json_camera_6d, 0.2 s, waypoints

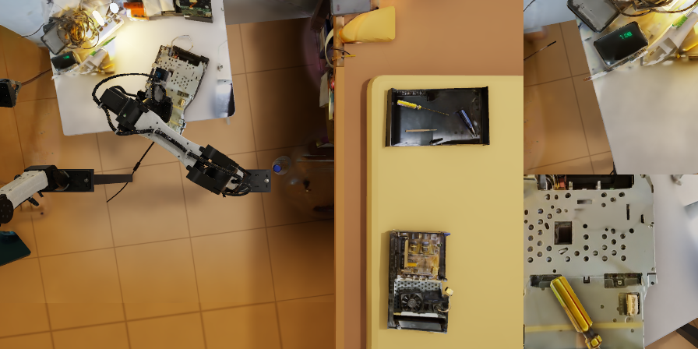R -293 -233 1126, 18 -49 85, 93 37 1, 27. L -690 -247 1022, 3 -48 88, 100 9 1, 31. Camera 1300, 1 0 -100
{"right": {"position": [-0.293, -0.233, 1.126], "rotation": [0.319, -0.791, -0.521, 0.930, 0.367, 0.012], "gripper": 0.027}, "left": {"position": [-0.690, -0.247, 1.022], "rotation": [0.082, -0.872, -0.483, 0.996, 0.086, 0.015], "gripper": 0.031}}

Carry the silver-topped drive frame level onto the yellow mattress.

{"right": {"position": [-0.353, -0.223, 1.147], "rotation": [0.328, -0.813, -0.481, 0.927, 0.376, -0.002], "gripper": 0.028}, "left": {"position": [-0.690, -0.247, 1.022], "rotation": [0.082, -0.871, -0.484, 0.996, 0.086, 0.015], "gripper": 0.032}}
